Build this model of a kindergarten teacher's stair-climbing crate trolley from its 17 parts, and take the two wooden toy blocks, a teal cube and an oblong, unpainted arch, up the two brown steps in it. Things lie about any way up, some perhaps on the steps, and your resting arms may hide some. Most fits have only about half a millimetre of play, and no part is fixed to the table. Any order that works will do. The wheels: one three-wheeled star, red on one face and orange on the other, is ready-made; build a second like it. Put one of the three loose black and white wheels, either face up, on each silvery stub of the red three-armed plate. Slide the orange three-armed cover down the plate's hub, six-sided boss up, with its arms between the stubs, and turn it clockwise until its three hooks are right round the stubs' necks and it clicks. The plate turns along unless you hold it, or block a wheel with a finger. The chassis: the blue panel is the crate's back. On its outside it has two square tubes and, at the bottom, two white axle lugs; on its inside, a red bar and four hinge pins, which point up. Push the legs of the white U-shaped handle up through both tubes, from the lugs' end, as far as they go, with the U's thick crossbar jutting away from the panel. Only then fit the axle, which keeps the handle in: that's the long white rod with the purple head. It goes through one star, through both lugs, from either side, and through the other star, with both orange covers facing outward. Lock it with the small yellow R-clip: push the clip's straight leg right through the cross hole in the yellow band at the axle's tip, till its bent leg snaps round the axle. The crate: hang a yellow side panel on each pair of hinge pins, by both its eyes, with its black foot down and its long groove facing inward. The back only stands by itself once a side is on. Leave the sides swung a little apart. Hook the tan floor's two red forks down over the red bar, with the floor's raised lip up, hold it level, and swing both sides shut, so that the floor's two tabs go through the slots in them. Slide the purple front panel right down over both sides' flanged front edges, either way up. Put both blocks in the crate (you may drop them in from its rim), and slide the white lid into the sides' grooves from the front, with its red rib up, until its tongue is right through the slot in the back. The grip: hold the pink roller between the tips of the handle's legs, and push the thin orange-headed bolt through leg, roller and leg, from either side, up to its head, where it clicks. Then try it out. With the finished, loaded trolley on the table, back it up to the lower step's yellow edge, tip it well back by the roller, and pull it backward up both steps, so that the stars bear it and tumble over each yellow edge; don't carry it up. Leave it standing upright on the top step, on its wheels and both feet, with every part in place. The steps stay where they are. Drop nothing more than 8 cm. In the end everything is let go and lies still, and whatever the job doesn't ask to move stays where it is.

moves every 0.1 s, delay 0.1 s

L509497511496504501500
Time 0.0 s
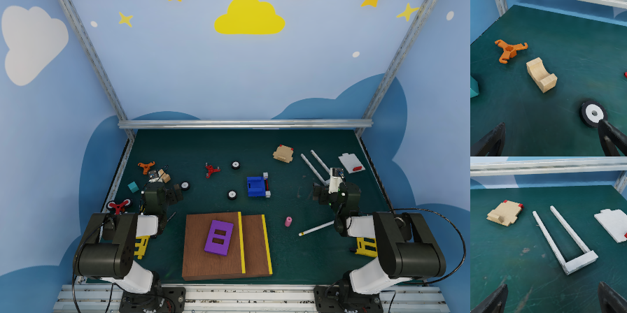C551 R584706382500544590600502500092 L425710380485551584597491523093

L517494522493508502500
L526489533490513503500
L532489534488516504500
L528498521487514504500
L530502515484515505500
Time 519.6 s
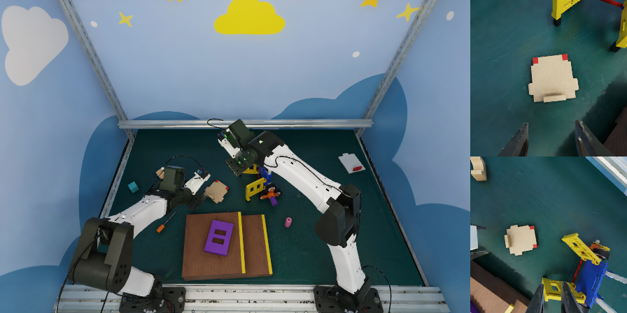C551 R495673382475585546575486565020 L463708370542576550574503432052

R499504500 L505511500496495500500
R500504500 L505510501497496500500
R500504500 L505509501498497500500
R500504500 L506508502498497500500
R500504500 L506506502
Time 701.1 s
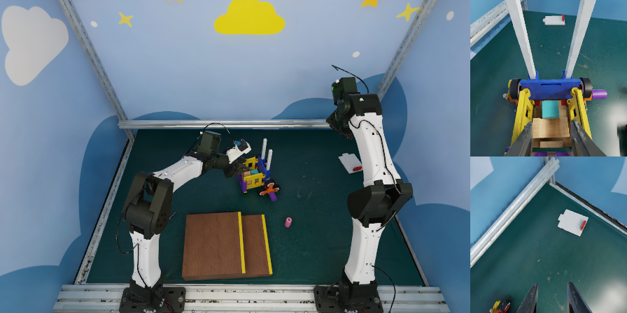C551 R593656405536581547564515425032 L507691393582551524528501404037

R540529503499520499500
R540531503498519499500
R540535503497518499495
R539539503496518499495
R537540501496517499500
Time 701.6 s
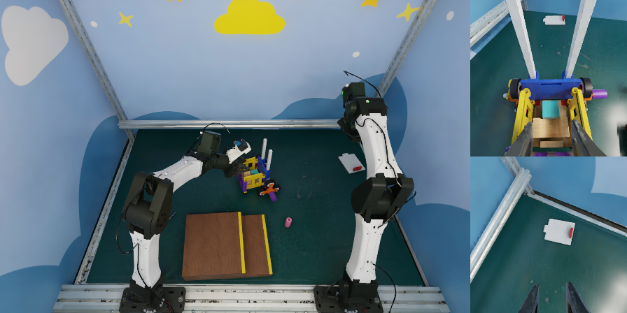C551 R607665407544581538546515413028 L507691393582551524528501404037

R533543500495515499500
R529547499494514499500
R526546499494512499500
R521550499493510499500
R518552498492508499500
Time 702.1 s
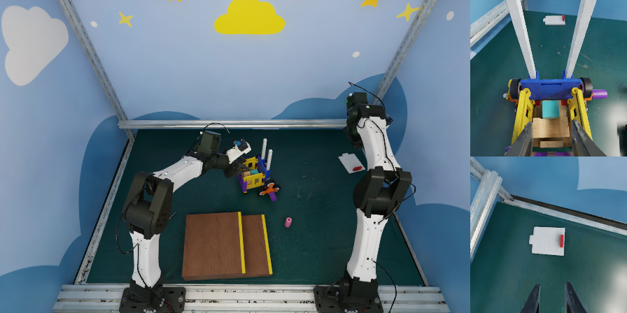C551 R618681409548584526531511406027 L507691393582551524528501404037

R515551498492506499500
R514552498492504499500
R514550497493503499500
R514545497493503499500
R513537497494502499500
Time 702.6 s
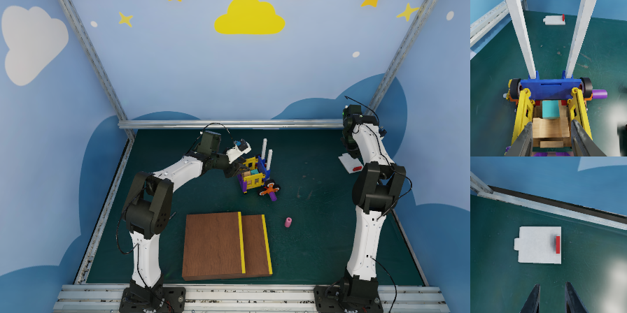C551 R621697410548586519528506404027 L507691393582551524528501404037

R513531496495502499500
R512527494495501499500
R511525493495501499500
R510525493495501499500
R509525492494500499500
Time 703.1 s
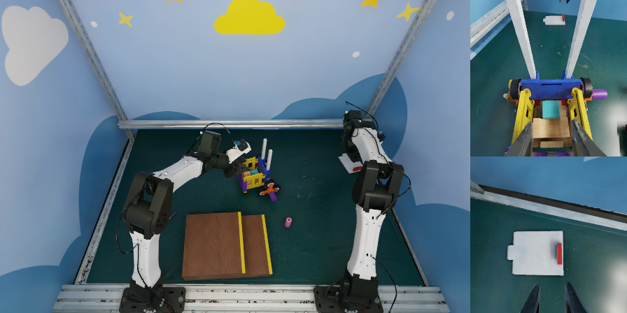C551 R624704412548586518526506404027 L507691393582551524528501404037

R508524491494500500500
R508523490494500500500
R508523490494500500500
R507522490493500500500
R505520490493500500500
